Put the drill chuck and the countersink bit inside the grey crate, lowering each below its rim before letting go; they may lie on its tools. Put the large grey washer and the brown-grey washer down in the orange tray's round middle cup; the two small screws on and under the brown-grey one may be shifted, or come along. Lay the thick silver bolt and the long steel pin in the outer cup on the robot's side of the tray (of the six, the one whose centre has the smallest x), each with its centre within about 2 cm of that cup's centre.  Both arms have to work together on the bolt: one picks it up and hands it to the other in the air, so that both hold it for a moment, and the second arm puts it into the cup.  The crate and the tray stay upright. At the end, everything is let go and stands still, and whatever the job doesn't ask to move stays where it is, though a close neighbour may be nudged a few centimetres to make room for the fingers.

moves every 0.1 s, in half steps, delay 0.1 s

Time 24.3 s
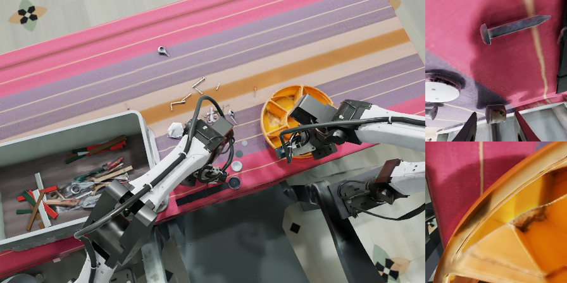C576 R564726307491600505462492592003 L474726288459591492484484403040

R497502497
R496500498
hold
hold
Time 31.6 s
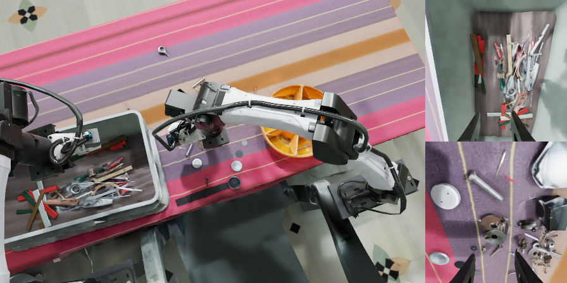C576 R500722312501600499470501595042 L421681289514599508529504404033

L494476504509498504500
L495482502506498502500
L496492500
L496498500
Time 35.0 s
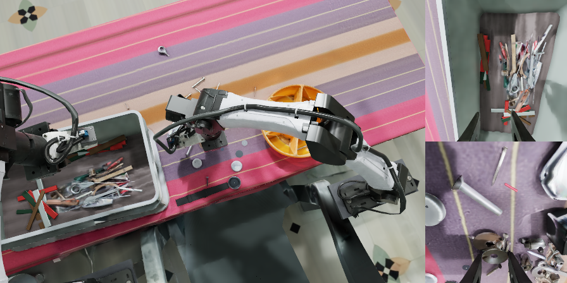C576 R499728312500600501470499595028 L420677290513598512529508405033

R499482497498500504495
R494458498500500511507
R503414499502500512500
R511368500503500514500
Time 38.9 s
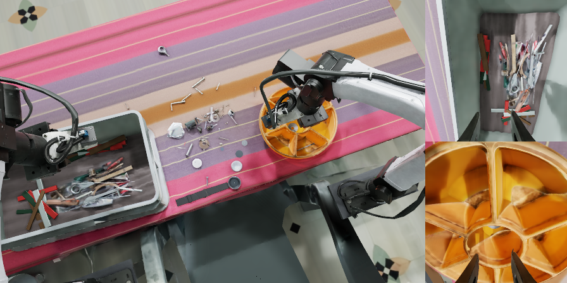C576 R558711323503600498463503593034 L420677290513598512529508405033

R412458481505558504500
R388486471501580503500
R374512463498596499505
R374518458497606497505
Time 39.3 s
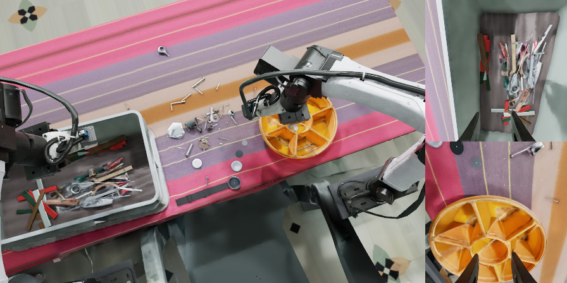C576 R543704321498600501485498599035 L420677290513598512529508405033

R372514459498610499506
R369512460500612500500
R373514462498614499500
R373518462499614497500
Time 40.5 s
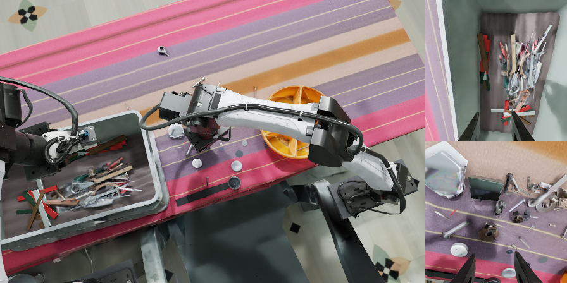C576 R496720309501600500581499558041 L420677290513598512529508405033

R493510491
R496510489
R496510489
R496510489
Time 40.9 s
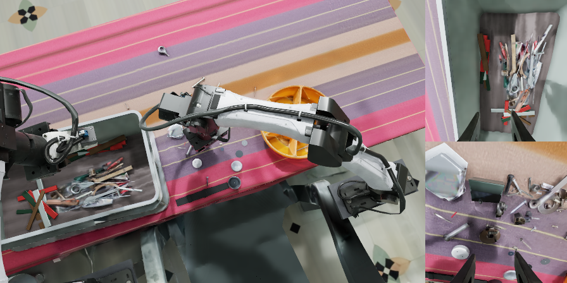C576 R496720309501600500582500557041 L420677290513598512529508405033

R498510490
R497508497
hold
R498498506
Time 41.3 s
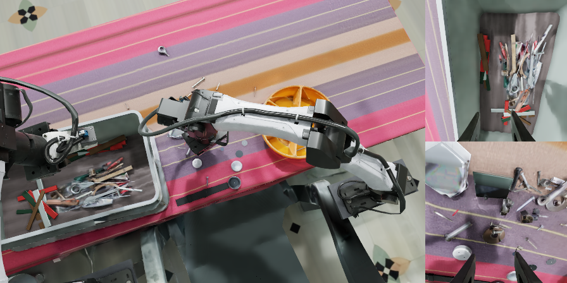C576 R496722307502600500582499557041 L420677290513598512529508405033

R498494504
R498494504
hold
hold
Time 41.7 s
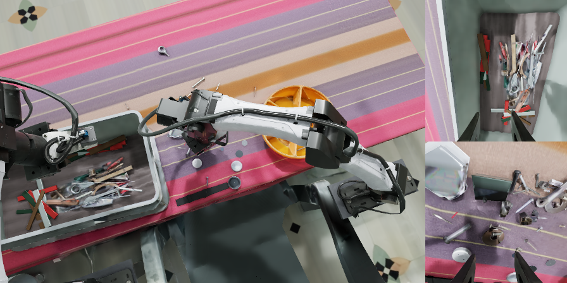C576 R495722307502600501582498557041 L420677290513598512529508405033

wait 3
R502506501
R499512502
R499522502
R499530502
R504536502
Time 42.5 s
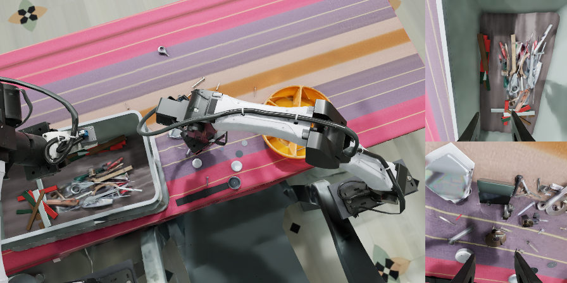C576 R494722308500600501582500557041 L420677290513598512529508405033

R509540500496500494500
R512540498497500492500
R512538498497500492500
R512532498496500494500
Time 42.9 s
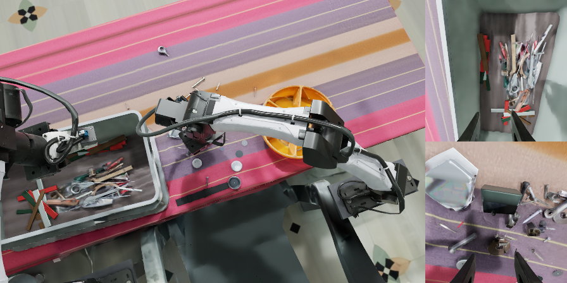C576 R493724308499600501582500557041 L420677290513598512529508405033

R512526498496500494500
R512520498
R512520497
R512518497
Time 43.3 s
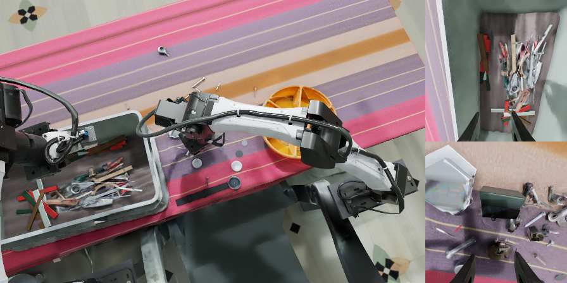C576 R493726308500600501582500557041 L420677290513598512529508405033

R512516497
R511516496
R508512497
R505508498
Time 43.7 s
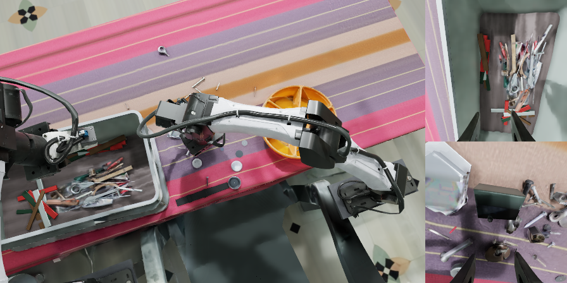C576 R494727308501600501582499557041 L420677290513598512529508405033

R503504497
hold
hold
hold
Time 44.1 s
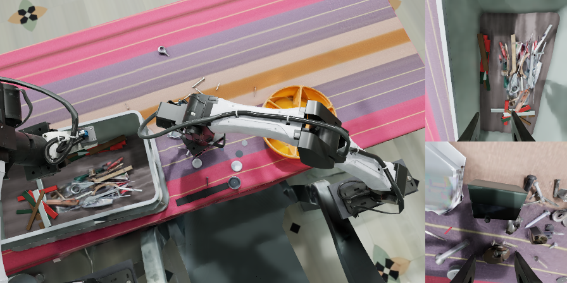C576 R494728307502600500582498557041 L420677290513598512529508405033

hold
R499506502
R499512502
R500510500
R502510501
R502510501500500500495
R502510501500500500495
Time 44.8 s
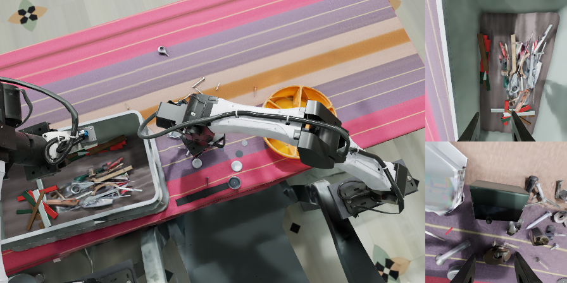C576 R494728307502600500582499557040 L420677290513598512529508405033

R502510501500500500494
R503510499500500500494
R503510499501500498494
R504510500501500498494
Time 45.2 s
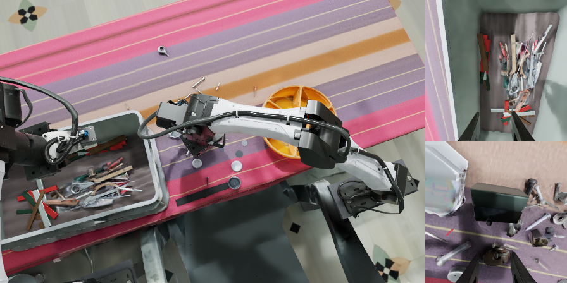C576 R494728308501600501582499557032 L420677290513598512529508405033

R504510500499500497494
R503510497499500497494
R503510497499500497494
R503510497499500497495
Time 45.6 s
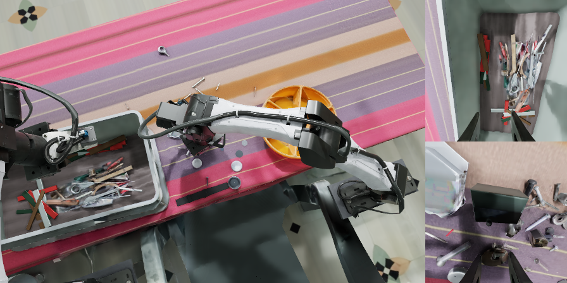C576 R494728308501600501582499557028 L420677290513598512529508405033

R503510497499500497507
R503510497
R503508499
R503508499
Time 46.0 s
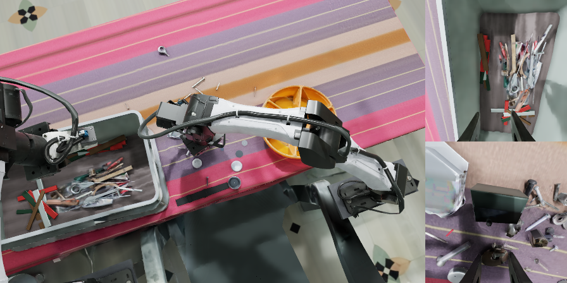C576 R494728308501600501582499557028 L420677290513598512529508405033

R503508499
R503508499
R503508499
R503508499
R503508499
R498484499500500504500
R493460501502500510500
R506414502503500512500
R518368504503500512500
R550354515503476512500 L518500504502496501500
R570352528505452518500 L536500507502492501500
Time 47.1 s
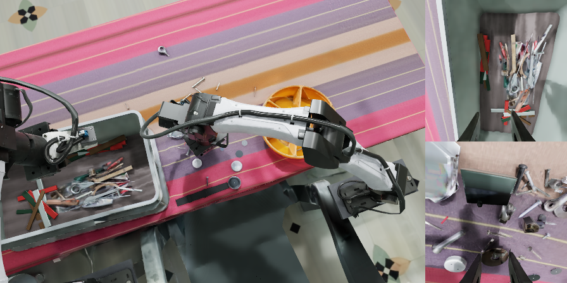C576 R497724307503600499581498558028 L420677290513598512530508405033

R605382539504426515500 L576498511503482499500
R626414542504410511500 L606496518505472498500
R631434540505398509500 L635496521506460496500
R632440538505392509500 L647496523506448496500
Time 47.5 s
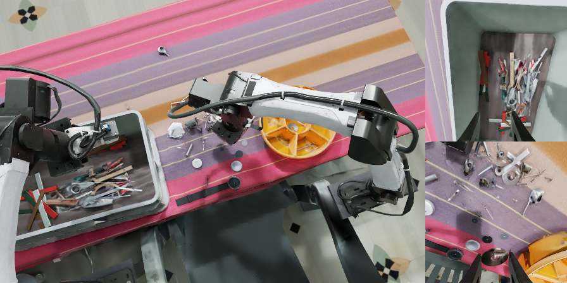C576 R516711312502600499559500581028 L434677293513598515534510406033

R630438537504388511500 L653496525506442496500
R630438537504386511500 L653494534508436497500
R622446536504388511500 L651502544509432495500
R616454533505388509500 L650510546511428496500
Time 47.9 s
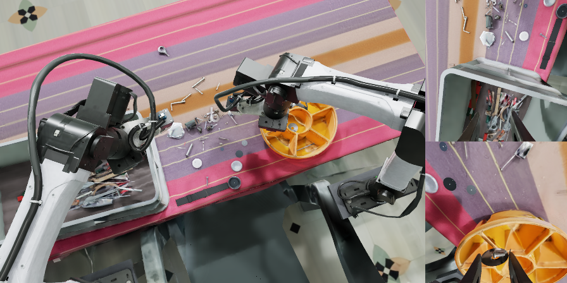C576 R540707318503600497513503599028 L461676295512597520551512415033

R591468527506406507500 L630548541506426501500
R571480522508424508500 L614584539503424503500
R542506514508450508500 L565624531499428508493
R524526510508470508500 L529646524495434511493
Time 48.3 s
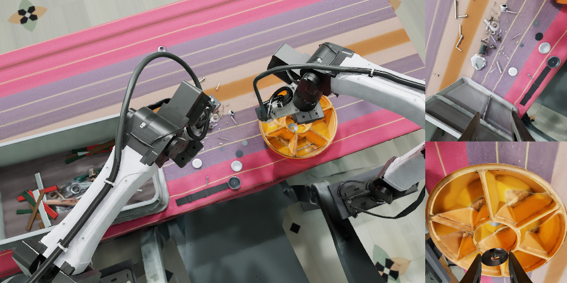C576 R555706322503600496472505596028 L484685300505597523574512433031

R510530507507484505500 L496640509495450511495
R507526505507492505500 L481634498495464511500
R503524508507496505500 L475620493498478510500
R504528506 L472610490499486508500
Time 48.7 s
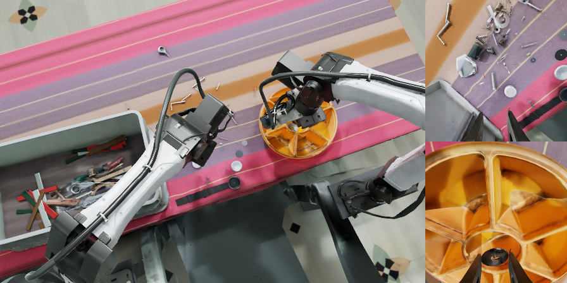C576 R557714322501600497462503593028 L487706302498598521587512452025

R504526506 L472588490498492510500
R505524504 L471566492498494510500
R504510506 L478540499500496509500
R501498507 L484528502501496507500
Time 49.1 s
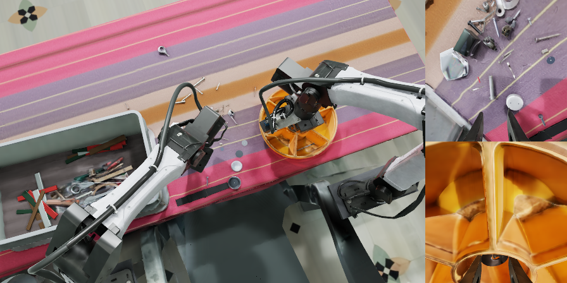C576 R557721322500600498462502592028 L484717300497598520588512454025

R500490509504502502514 L488520503501496507500
R500490509504502502506 L488520502501498507500
R500490509 L488520502501498507500
R499490508 L487520501501498507500
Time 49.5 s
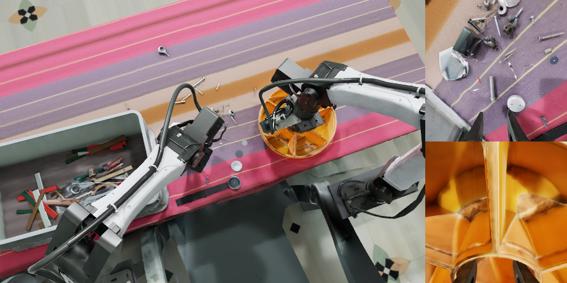C576 R558721322501600498462502592036 L484718300497598521588513454025

R499490508 L488516502499498506500
R497490507 L493510501
R498490506 L497504503
R496490505
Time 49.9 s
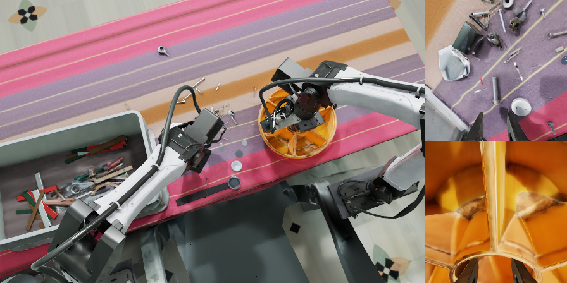C576 R558721322501600498462502593034 L482720300494598521588515455025

R496490505
R496468505
R496448505
R492422508505500504500
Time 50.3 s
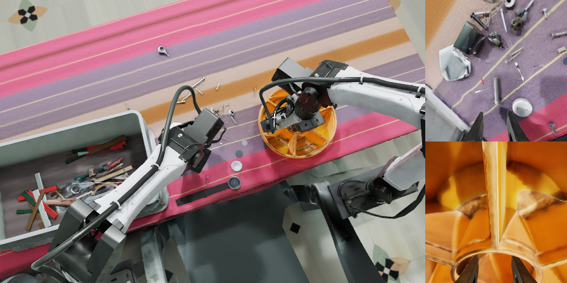C576 R559720322502600497462503593034 L482720301493598521588516455025

R489410510506500507500
R487424510506500507500
R490444509506500507500
R493468506
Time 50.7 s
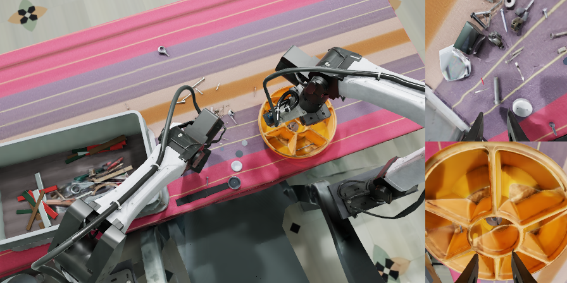C576 R558708323501600499462501593034 L482720301493598521588516455025

R495482502
R495486502
R497488503
R497488503
R495488502
R497488503
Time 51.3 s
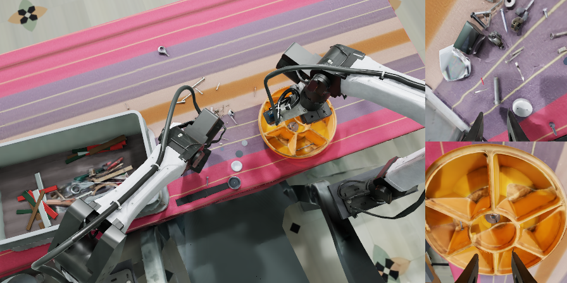C576 R557706323500600499462501593034 L482721301493598521588516455025

R497492501
hold
hold
hold
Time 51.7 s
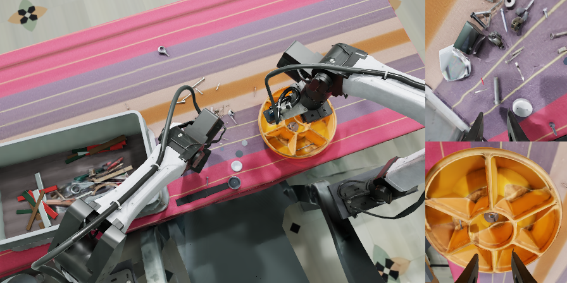C576 R557705324499600500462499593034 L482720301493598521588516455025

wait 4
L500506500500496500500
L498514499500494500500
L497520501500492500500
L497526501500490500500
L494528499500492500500
L491528496500494500500
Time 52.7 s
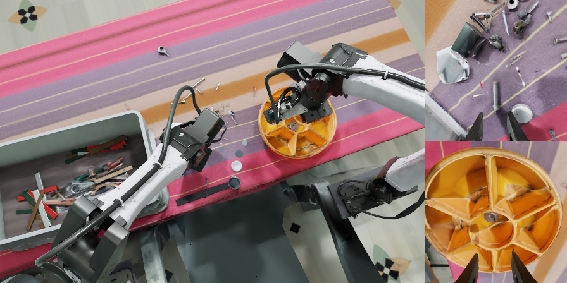C576 R557705324499600500462499593034 L483722302493598521590515458025

L488526493
L487528485
L487524485
L489522486
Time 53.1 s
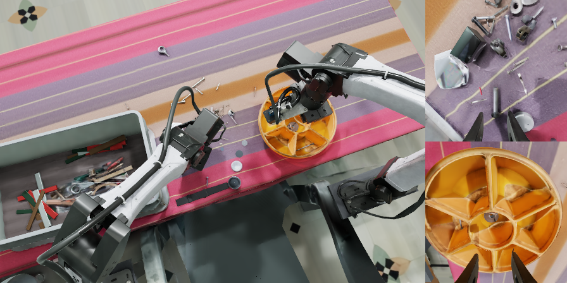C576 R557705324499600500462499593034 L483724302494597522590515460025

L489520486
L490518487
L489518486
L489518486
L491512490
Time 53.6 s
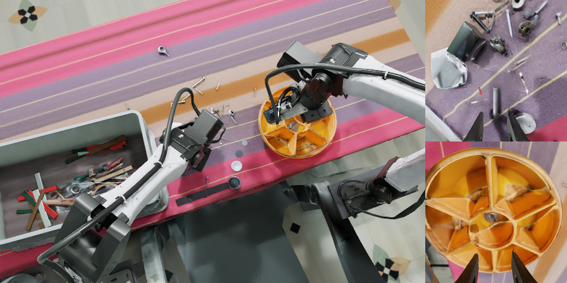C576 R557705324499600500462499593034 L482726302494597521590515460025

L495506496
hold
hold
hold
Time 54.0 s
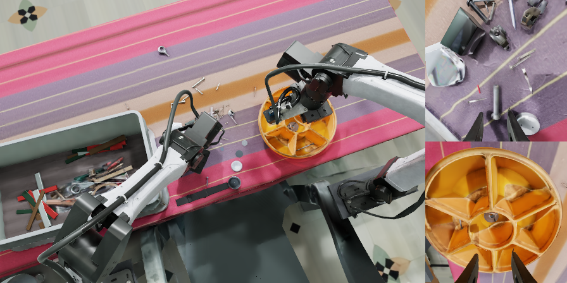C576 R557705324499600500462499593034 L482727301493598520590515460025

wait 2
L498502499
L498506499
L498506499
L498504499
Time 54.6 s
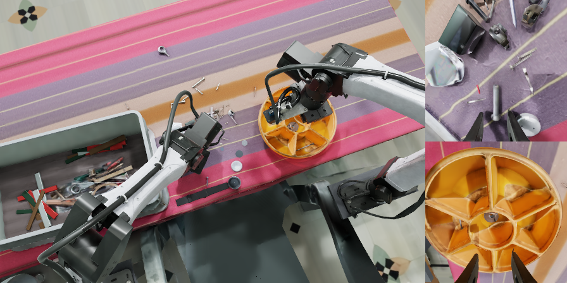C576 R557705324499600500462499593034 L481727300493598520590515460025

L498504499499500502475
L498504499499500502475
L498502499499500502490
L498502499499500502490
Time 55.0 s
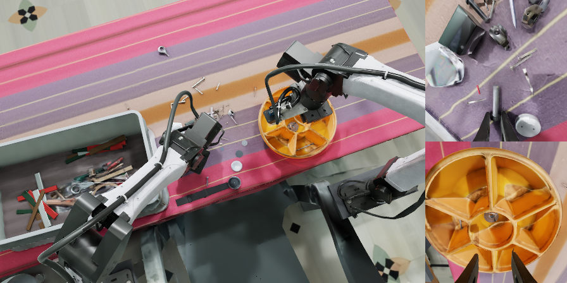C576 R557705324499600500462499593034 L481727301493598521590515460011

L498502499500500500490
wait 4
R491496496505494504500 L506478507
R482490492511488509500 L511456516
R463480484524474521500 L536432529495510482490
R449474476534464528500 L566416544495520461490
R446474463539454530495 L592414544489536436490
R441476459546448531495 L610422533482550422490
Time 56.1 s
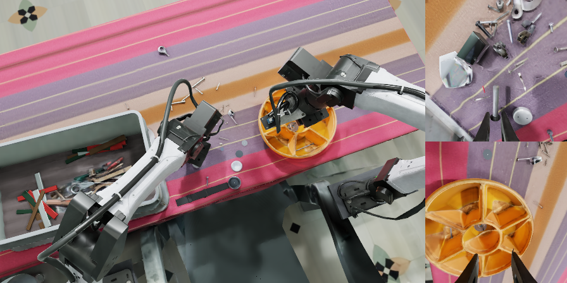C576 R548698322481597514452479585033 L484720305500598518590508458011

R440478458550446530500 L621430522475558413490
R441478459553446529500 L631428515475564406490
R451490468552448527500 L629424510477562407490
R457502475551450524500 L624416506481560409490
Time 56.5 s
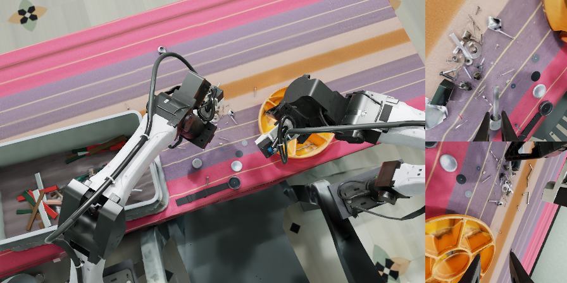C576 R534689316449581530442442558030 L497714311538593501576470443011

R459528489537464510500 L602420501488548423490
R456548496523478497500 L581426500496538435490
R465562505511490490500 L557436494499528452490
R477572507504496486500 L541444496501520463490
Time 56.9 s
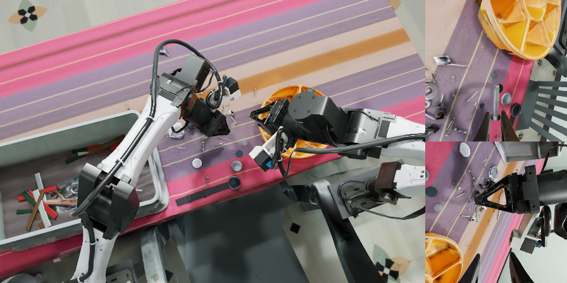C576 R523687314432566534444425534030 L509709313562576483551443435011

R493558506501498487500 L529452498503514473490
R504546502500500489500 L522458499504510480490
R509538500500500491500 L519460497505508483490
R509536500500500491500 L516462498505508485490
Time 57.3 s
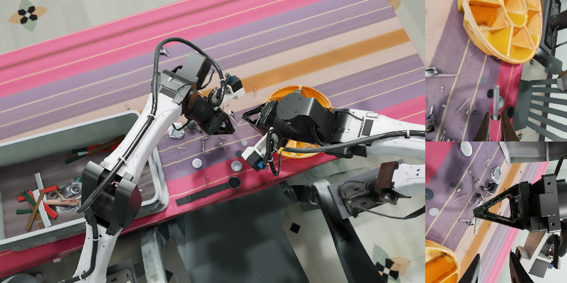C576 R521691315433567533442425532030 L512707313567571479545439434011

R509536500500500491500 L516464498504508486490
R509536500500500491500 L513468499506506487490
R507532499499502493500 L509482500503504493490
R506522501 L505492498
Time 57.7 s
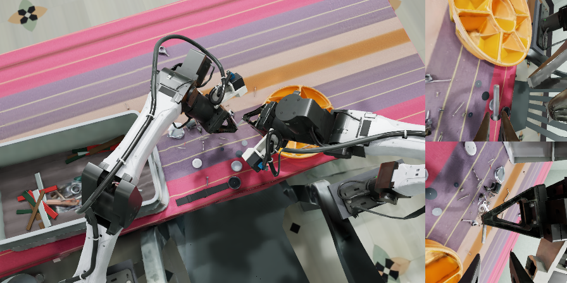C576 R521693315435568533440427532030 L513704313570568478540438432011

R502510501 L503494499
L502496501
hold
hold
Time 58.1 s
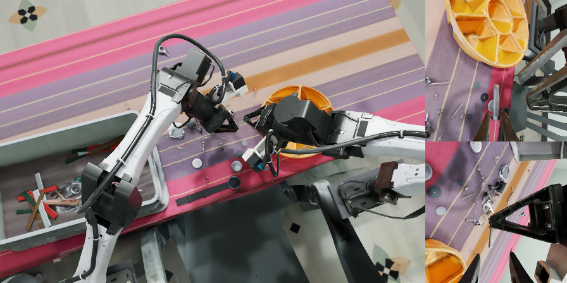C576 R522695315436569534439428532030 L514703313571567478538438432011

hold
L501504498
L501504498
L501504498
L501504498
L498504499
L498504499
L498504499
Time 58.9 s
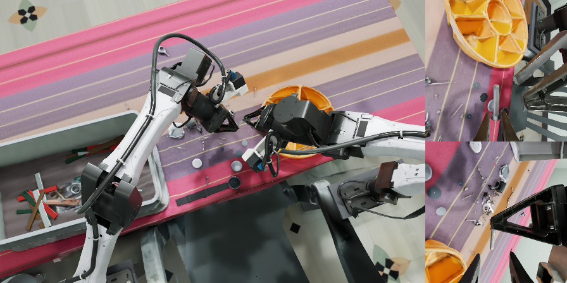C576 R522695315436569534439428533030 L514702313571567478538438432011

L498504499
L498504499
hold
L498504499
L498504499
R496510505
R494518508503500499500 L498504499
R496522509
R498520510
R495514511
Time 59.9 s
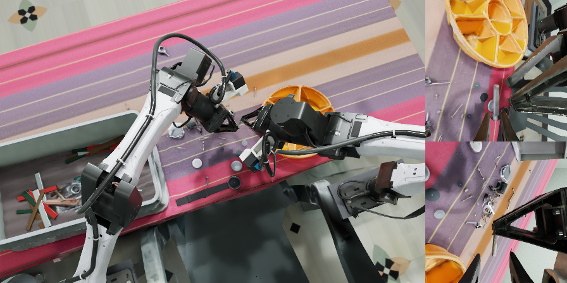C576 R520698315436569534440427533030 L514702313571567479538438431011

R495512511
R495514511
R493512510
R493512510
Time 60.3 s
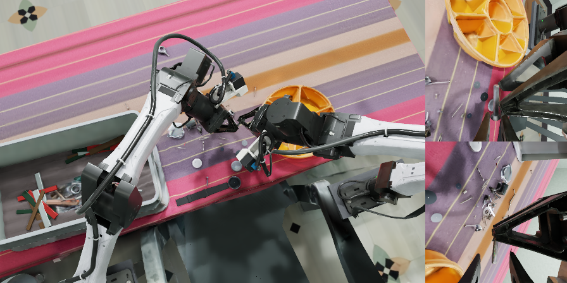C576 R519700316436569534440427533030 L514703313570568478539438432011

R499506508
R499500506
R501498507503498499470
R501496507502498501470
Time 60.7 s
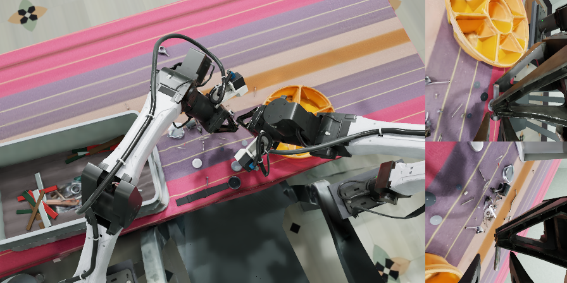C576 R518701316436569534439428533019 L514703313570568478539438432011

R501498507503498499491
R504502506502498496494
R504500506503498499494
R504500506503498499495
